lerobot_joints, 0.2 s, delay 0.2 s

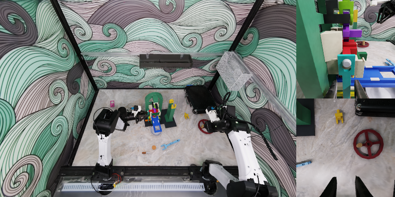R joints -10 59 59 -64 -9 -17, 235 -321 190, 46 6 -88, 14 -99 0, 30. L joints -12 124 46 78 68 1, 371 65 113, 18 -98 0, -98 -18 -1, 27. Camera -126 57 887, 64 0 -76, 0 -100 0
{"right_j1.pos": -10.3, "right_j2.pos": 59.2, "right_j3.pos": 59.3, "right_j4.pos": -64.2, "right_j5.pos": -8.6, "right_j6.pos": -16.5, "right_grip.pos": 32, "left_j1.pos": -12.3, "left_j2.pos": 123.7, "left_j3.pos": 45.6, "left_j4.pos": 77.8, "left_j5.pos": 67.7, "left_j6.pos": 0.6, "left_grip.pos": 29}

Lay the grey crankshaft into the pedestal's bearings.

{"right_j1.pos": -10.3, "right_j2.pos": 59.2, "right_j3.pos": 59.3, "right_j4.pos": -64.2, "right_j5.pos": -8.6, "right_j6.pos": -16.5, "right_grip.pos": 33, "left_j1.pos": -9.1, "left_j2.pos": 123.0, "left_j3.pos": 43.8, "left_j4.pos": 78.5, "left_j5.pos": 71.0, "left_j6.pos": 0.5, "left_grip.pos": 30}
